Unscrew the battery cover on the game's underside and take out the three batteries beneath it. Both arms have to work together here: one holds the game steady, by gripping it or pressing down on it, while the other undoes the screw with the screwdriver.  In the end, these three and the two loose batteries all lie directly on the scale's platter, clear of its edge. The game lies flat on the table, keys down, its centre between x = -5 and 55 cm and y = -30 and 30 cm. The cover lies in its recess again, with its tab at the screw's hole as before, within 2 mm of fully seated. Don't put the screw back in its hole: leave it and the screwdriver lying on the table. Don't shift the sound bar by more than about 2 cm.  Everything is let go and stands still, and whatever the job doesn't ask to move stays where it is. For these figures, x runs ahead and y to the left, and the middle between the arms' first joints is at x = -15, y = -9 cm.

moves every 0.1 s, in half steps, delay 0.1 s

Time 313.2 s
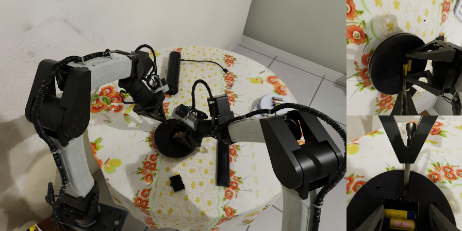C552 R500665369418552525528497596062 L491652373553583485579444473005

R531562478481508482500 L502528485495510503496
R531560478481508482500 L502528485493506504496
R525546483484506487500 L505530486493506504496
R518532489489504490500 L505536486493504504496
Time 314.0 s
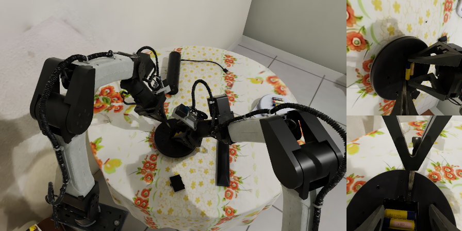C552 R500665369418552525528497596062 L491655374553583484578445470005

R500474500 L500528484493504504496
R500466500 L499526482493504504496
R500466500 L499528482493504504496
R501460498 L499528480491504504496
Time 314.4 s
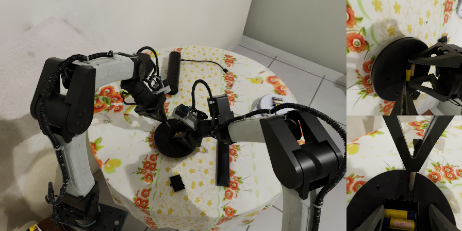C552 R500665369419552525528497596062 L491655374554583484577444470005

R503454495500504500500 L499524482493504504496
R503454495 L497518486495502505496
R506456490500508498500 L496512493497502505496
R507456486498510499500 L495508497
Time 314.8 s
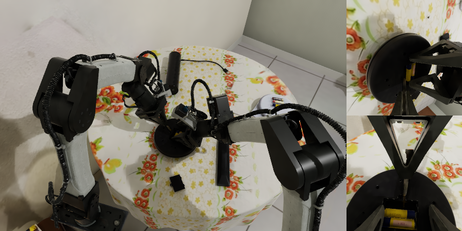C552 R500665369420554526530497595062 L492657372554582481577443470004

R507456480496512499500 L495508497
R503456481496508501500 L495506497
R500456484 L495506497
R494456485500500506500 L495506497
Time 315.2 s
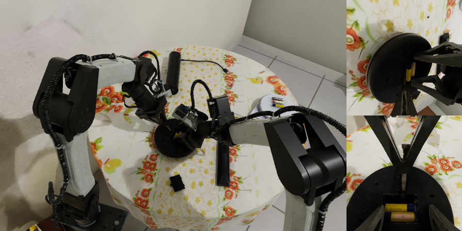C552 R502665369424558531536497593062 L492657372554582481577443470004

R494456485500498506500 L495506497
R494456485500498506500 L495506497
R494456483500496506500 L495506497
R492458485500496508500 L495506497
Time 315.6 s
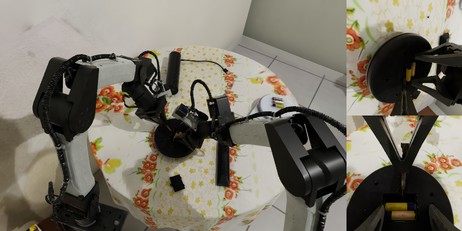C552 R502665367426559530537499593062 L492657372554582481576443470004

R490462492502496508500 L495506497
R492462508508498508500 L495506497
R496468516510498508500 L495506497
R498476517510498506500 L496506499
